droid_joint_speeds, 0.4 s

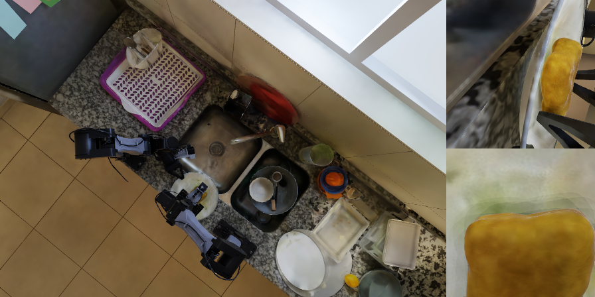R joints 92 93 54 -52 12 95, 20 -59 176, 19 -3 -98, -6 -100 2, 69. L joints -48 84 11 29 52 -53, 73 42 181, -28 -85 -44, -12 -43 90, 3. Camera 208 -82 1473, 6 4 -100, 62 -79 0

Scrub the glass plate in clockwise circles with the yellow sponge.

[0.01, 0.01, 0.01, 0.00, 0.00, 0.00, 0.24, 0.00, 0.00, 0.00, 0.00, 0.00, 0.00, 1.00]
